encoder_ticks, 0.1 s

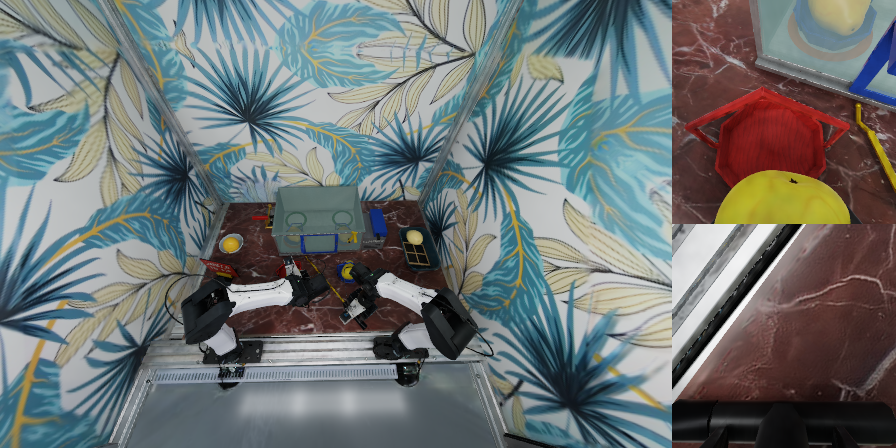R joints 37 78 37 -50 -21 -92, 122 -146 37, -23 28 -93, 79 62 0, 55. L joints -61 96 55 -41 -50 -82, 256 102 93, 71 28 -65, 39 -92 3, 56. Camera -105 -34 923, 60 -4 -80, -3 -100 3
2464,2940,2473,1484,1812,1000,55,1356,3139,2679,1576,1480,1113,56

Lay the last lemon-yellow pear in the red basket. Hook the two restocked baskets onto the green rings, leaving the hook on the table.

2464,2940,2474,1483,1812,1000,56,1359,3142,2671,1576,1478,1114,15
